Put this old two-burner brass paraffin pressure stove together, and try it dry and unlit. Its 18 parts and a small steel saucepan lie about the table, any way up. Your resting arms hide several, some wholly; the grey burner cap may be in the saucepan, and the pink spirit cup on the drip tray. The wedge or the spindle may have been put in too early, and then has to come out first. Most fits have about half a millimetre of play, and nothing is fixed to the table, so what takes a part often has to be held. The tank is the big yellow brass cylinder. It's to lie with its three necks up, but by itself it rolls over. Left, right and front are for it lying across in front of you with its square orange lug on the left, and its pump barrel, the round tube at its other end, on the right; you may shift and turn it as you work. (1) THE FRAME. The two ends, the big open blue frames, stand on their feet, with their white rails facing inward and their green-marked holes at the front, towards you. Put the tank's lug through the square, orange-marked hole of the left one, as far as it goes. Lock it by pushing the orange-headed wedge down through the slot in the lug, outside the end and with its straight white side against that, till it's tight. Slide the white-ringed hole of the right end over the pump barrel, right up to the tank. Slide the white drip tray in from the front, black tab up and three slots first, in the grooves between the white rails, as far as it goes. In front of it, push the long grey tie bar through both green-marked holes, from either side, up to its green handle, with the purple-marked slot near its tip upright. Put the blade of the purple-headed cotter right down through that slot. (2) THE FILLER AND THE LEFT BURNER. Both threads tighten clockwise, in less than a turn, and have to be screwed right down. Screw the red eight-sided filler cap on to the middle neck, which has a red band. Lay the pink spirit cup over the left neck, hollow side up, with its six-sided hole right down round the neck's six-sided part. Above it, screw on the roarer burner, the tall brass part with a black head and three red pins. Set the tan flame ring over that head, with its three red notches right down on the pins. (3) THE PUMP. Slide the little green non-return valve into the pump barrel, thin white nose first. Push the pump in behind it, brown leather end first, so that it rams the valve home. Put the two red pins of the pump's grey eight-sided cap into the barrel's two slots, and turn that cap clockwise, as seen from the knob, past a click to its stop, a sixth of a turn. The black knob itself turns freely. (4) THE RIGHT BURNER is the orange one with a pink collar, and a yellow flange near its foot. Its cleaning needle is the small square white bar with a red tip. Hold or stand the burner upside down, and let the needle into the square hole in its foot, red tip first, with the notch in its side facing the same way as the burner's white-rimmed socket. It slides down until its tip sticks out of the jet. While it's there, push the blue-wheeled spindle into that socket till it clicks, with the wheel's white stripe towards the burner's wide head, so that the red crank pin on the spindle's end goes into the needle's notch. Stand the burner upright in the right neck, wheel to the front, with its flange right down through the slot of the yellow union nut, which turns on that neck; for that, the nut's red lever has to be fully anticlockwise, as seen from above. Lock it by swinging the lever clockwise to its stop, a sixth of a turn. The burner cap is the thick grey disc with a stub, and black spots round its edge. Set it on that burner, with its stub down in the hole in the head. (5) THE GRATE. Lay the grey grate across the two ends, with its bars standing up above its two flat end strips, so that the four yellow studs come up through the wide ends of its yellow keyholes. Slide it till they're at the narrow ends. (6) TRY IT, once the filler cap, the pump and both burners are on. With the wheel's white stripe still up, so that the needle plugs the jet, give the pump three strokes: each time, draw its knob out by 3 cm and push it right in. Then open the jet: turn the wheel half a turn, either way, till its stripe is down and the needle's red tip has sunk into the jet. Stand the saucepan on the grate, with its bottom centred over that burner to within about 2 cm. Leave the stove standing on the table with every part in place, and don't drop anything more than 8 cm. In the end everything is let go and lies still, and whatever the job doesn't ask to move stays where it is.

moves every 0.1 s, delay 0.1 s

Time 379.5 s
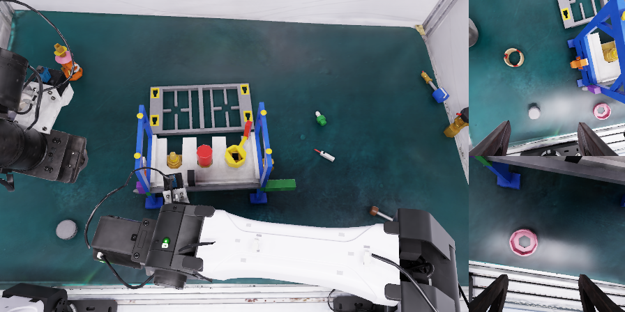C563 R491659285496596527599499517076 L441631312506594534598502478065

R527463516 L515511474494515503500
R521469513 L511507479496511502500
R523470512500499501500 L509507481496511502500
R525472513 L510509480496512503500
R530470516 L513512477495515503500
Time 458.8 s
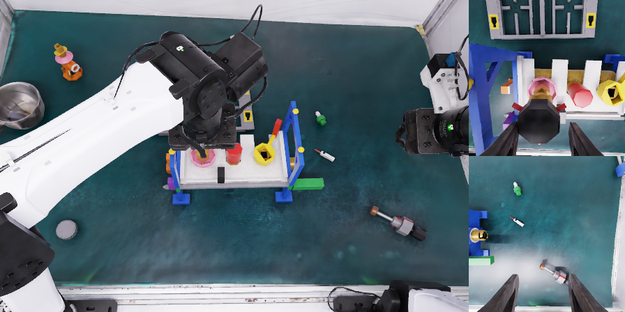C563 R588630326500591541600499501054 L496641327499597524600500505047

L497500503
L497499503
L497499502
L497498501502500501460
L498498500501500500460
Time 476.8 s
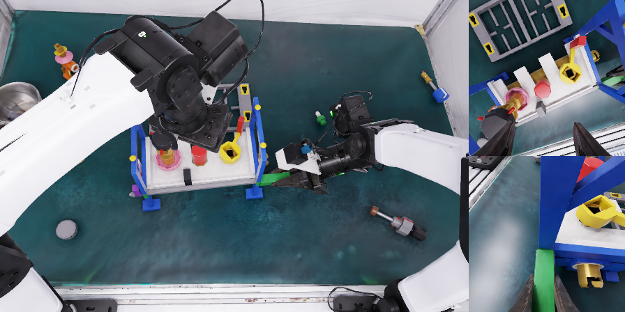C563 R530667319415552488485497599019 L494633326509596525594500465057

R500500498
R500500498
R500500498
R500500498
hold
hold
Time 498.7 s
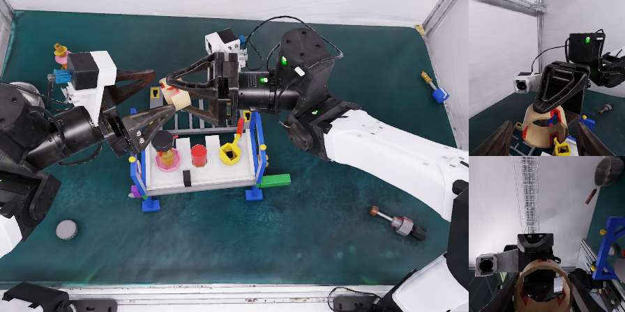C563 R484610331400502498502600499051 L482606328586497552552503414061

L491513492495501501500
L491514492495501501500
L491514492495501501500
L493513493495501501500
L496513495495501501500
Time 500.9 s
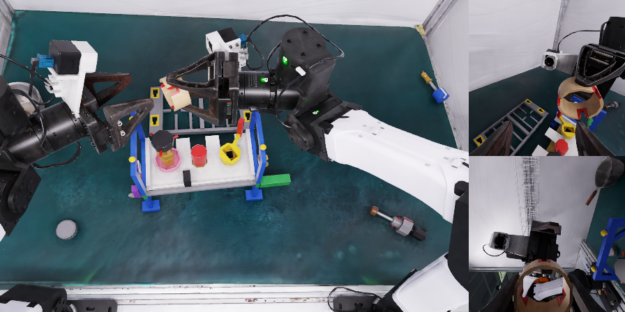C563 R484609331400503500503600501051 L472612334576514563565486425061

R495514488517510481490 L469521521479479508500
R495522495517509478490 L468521516479480509500
R495525500517509476490 L468521512479481510500
R497525501517507475490 L466521508479481511500
R498523500517505474490 L466522503479482512500
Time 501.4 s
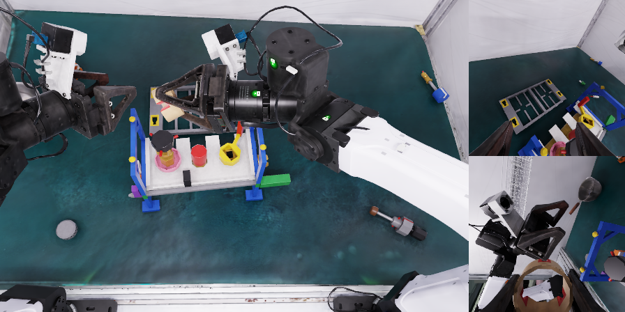C563 R482610326403520511522595522051 L461619340558537573582476447061

R500521499518502474490 L465522498479482513500
R501521499518501473490 L465522494479483513500
R501525499517499472490 L464520489478484514500
R500529500515498471490 L463519486478484514500
R499534501514496470490 L463517481478485515500
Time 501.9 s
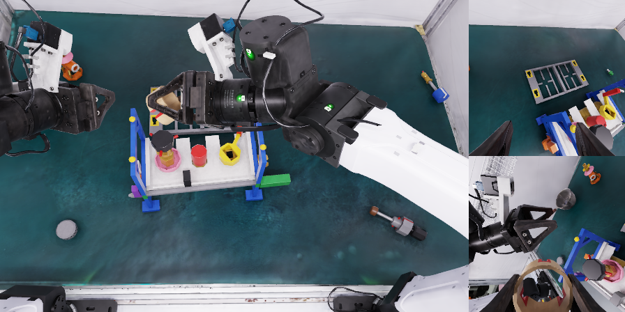C563 R482610325411540521545579543051 L450625339537561570593476472061

R499539502513496469490 L463516477478486516500
R500541501512494469490 L463514472477487516500
R501538501512493469490 L463512469477488517500
R501537501512492470490 L463510465476489517500
R501535501511491471490 L466508464477491516500
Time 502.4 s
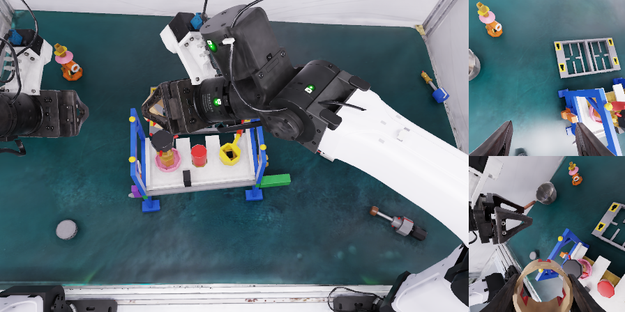C563 R480614326423559526561553559051 L438629331516582556599486492061

R502534500507493476490 L473506469481493513500
R502535500507492476490 L482505478487496510500
R501536500508491474490 L489503486492498507500
R498536500509489473490 L492501493496499505500
R498537500508489474490 L494499497498500504500
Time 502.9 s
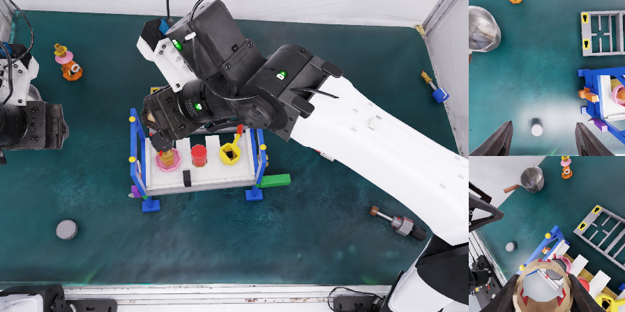C563 R478618327436571529565529571051 L431631323503591542600496501061

R502537499506490476490 L495498498499500503500
R504534499504492479490 L495498499499500503500
R503530499503493482490 L496498499
R501528498502493484490 L498498500
R500528498502493484490
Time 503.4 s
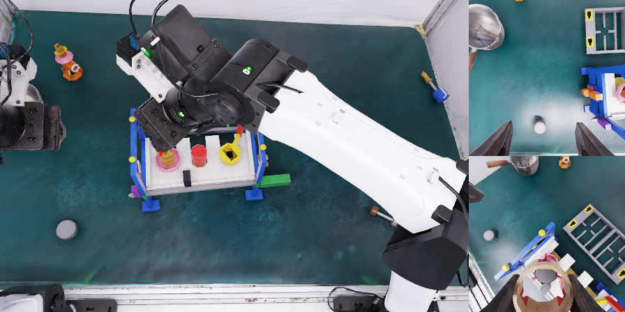C563 R477624328448579531561510579051 L430630323501591541600498501061

R500529498502493484490
R501527497501495486490
R502525497499497489490
R503521497498498491490
R502519497498499493490
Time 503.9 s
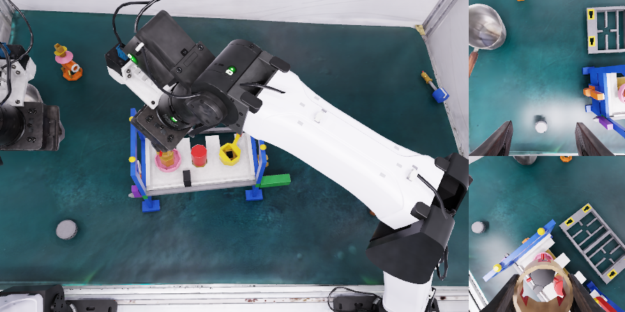C563 R477627328453583532557501582051 L430630323500592540600499501061

R501519497498499493490
R501519497497499493490
R500517497497499494490
R501512498498499496490
R501504498
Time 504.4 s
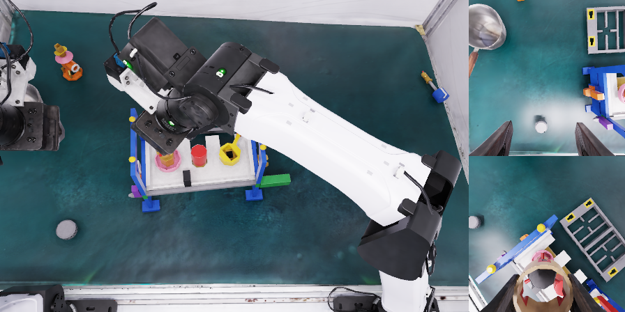C563 R477631328457586530556499583051 L430630323500592540600499501061

hold
hold
hold
R500498500
R500498500
R500498500
R500498500
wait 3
R500501500
R500504500
R500506500
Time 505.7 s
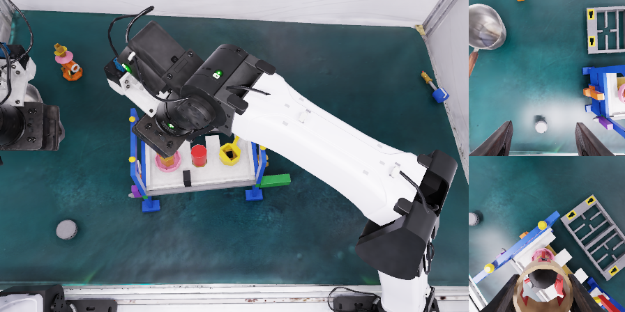C563 R477632328459586529556499583051 L430630323500592540600499501061

R500505501
R499502501
R498500501
R499497501
R499493501501500503490
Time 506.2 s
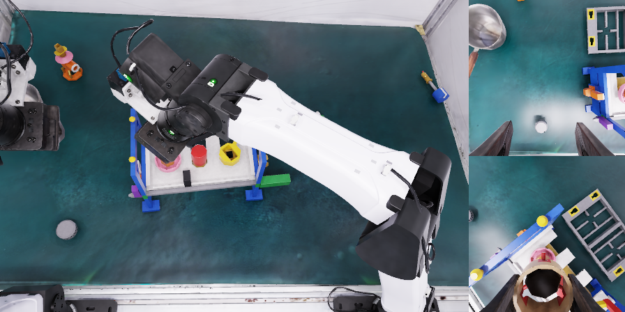C563 R477637327460587528556499583051 L430630323500592540600499501061

R499491500
R500491500
R500491501
R500491501
R500492501
R500495501
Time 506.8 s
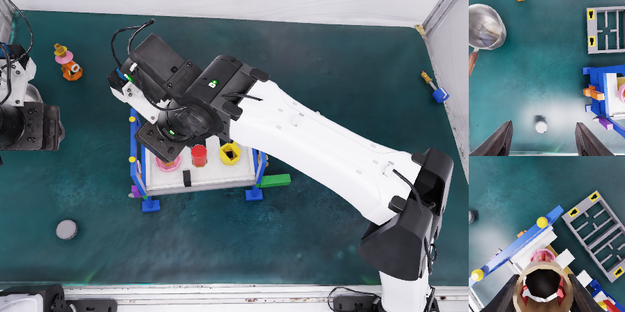C563 R477636328459587529556499583051 L430630323500592540600499501061

R500498501
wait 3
R500503500
R500505500
R500506500
R500507499
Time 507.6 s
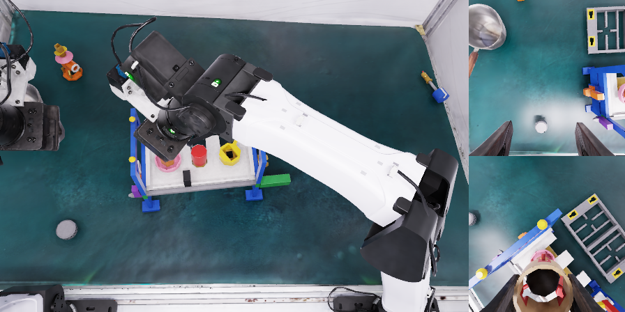C563 R477636328458586529556499583051 L430630323500592540600499501061

R500505499
R500505499
R500503500
R500503500500499500490
hold
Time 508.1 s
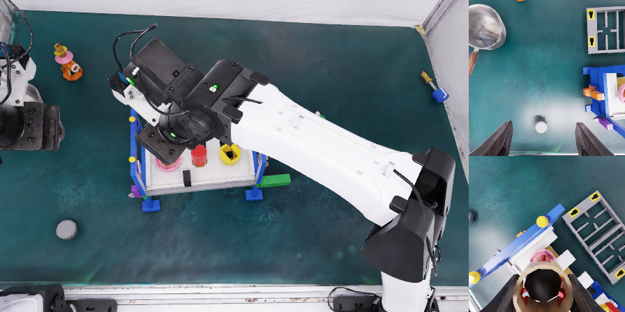C563 R477638328459586529556499583051 L430630323500592540600499501061

hold
hold
hold
hold
hold
hold
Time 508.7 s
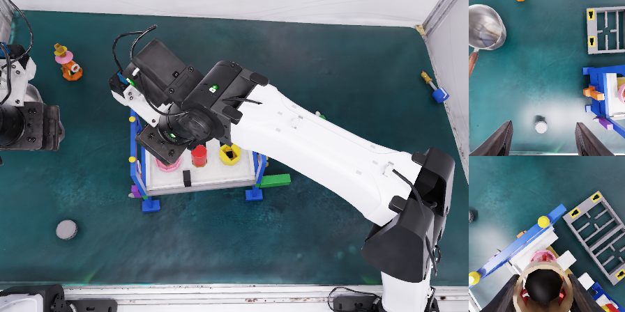C563 R477639327459586528555499583051 L430630323500592540600499501061

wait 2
R500501500
R501503501
R501505501
R500505501
R500505501
R500505501
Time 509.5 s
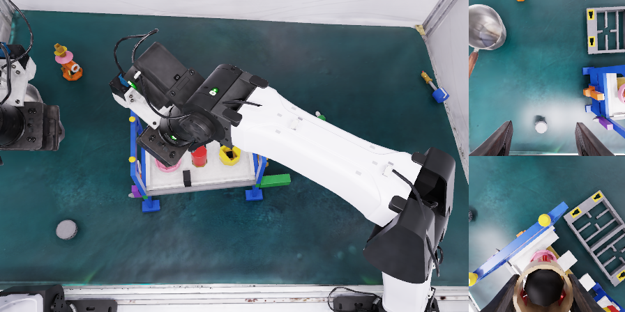C563 R477640327458586528555499584051 L430630323500592540600499501061

R500506501
R500507501
R500507500
R500505500
R500503500
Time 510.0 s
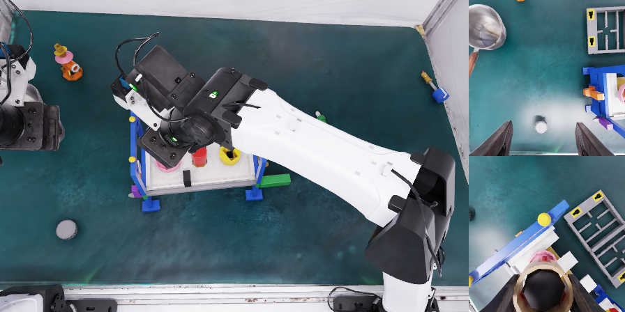C563 R477641327458586529555499584051 L430630323500592540600499501061

R500502501
R500502501
R500502500
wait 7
R500501500
R500500500
R500500500500500500525
R500500500500500500525
R500500500500500500523
